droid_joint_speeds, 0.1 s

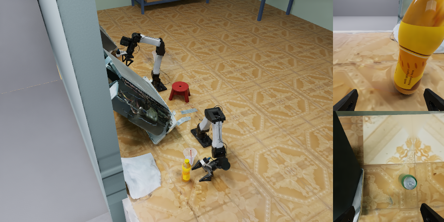R joints -14 77 97 -83 -6 -11, 278 -437 303, 45 1 -89, -2 -100 -2, 95. L joints 79 114 47 13 74 52, 228 698 64, 97 -3 -22, -3 -100 1, 95. Camera 871 1538 1460, -34 -69 -64, -89 45 0

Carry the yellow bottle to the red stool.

[0.00, 0.00, 0.00, 0.00, 0.00, 0.00, 0.00, -0.31, 0.41, -0.08, 1.03, 0.16, -0.52, 0.01]
